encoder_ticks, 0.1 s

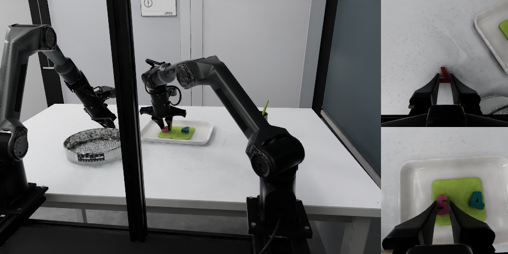R joints 42 144 -122 -18 56 58, 463 25 31, 40 -6 -91, -12 -99 1, 22. L joints 1 123 -74 -40 26 57, 475 247 20, 43 -26 -87, -52 -85 0, 24. Camera -580 -208 442, 92 13 -36, 13 -99 -1
2527,3685,654,1839,2691,2705,22,2058,3451,1207,1594,2344,2697,24

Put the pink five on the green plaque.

2524,3669,660,1838,2686,2705,0,2058,3451,1207,1594,2344,2697,0
